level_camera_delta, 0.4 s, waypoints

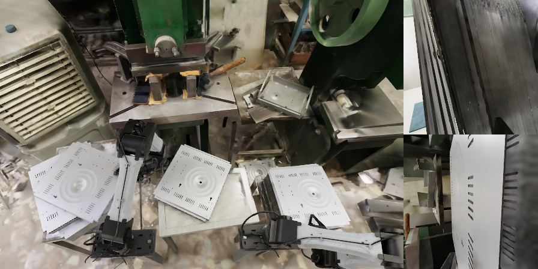R 487 1019 227, 20 40 90, 4 91 -42, 30. L -352 951 399, -94 31 -17, 32 95 -4, 46. Camera 880, 1 84 54, 100 -1 0

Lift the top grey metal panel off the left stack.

R515517467475499494507 L527508464502497499499
